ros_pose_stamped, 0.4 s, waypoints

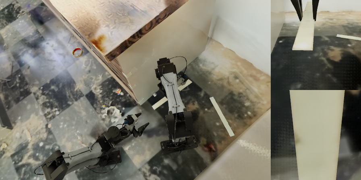R 233 -227 174, -5 0 -100, -90 -42 5, 25. L 138 -65 161, 43 -89 -15, -90 -44 1, 67. Camera -169 -163 1107, 46 10 -88, -16 -97 -20
right_pose: {position: {x: 0.2333, y: -0.2274, z: 0.1744}, orientation: {x: 0.843, y: -0.537, z: -0.022, w: 0.013}}
right_gripper: {position: 0.0248}
left_pose: {position: {x: 0.1382, y: -0.0655, z: 0.1611}, orientation: {x: 0.643, y: -0.398, z: 0.552, w: 0.350}}
left_gripper: {position: 0.0670}

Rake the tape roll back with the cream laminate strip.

right_pose: {position: {x: 0.1988, y: -0.1829, z: 0.1959}, orientation: {x: 0.848, y: -0.529, z: -0.005, w: 0.000}}
right_gripper: {position: 0.0000}
left_pose: {position: {x: 0.1389, y: -0.0646, z: 0.1616}, orientation: {x: 0.640, y: -0.398, z: 0.556, w: 0.351}}
left_gripper: {position: 0.0664}
